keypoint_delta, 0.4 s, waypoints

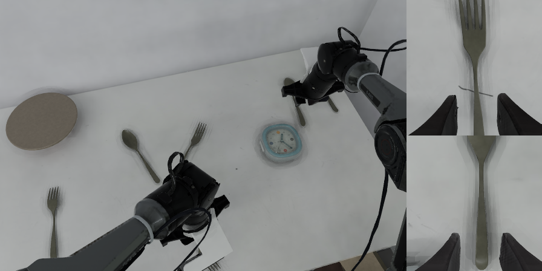R 256 704 538, -3 97 25, 99 0 10, 27. L -17 696 206, 0 100 0, -85 0 -53, 27. Camera 770, 0 85 53, 100 0 0

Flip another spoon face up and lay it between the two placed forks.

R503555500505500500496500500 L500499500503501502495501497
